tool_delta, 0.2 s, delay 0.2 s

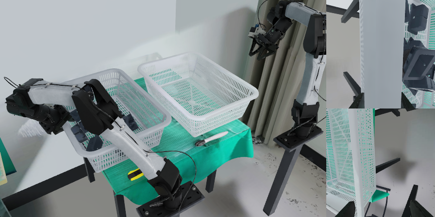R 420 573 1151, -54 84 -5, 74 50 44, 67. L -352 677 798, 28 78 56, 67 -58 47, 40. Camera 781, 0 60 80, 100 0 0

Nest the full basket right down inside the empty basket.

R499500498499500500501 L501502498500501501499
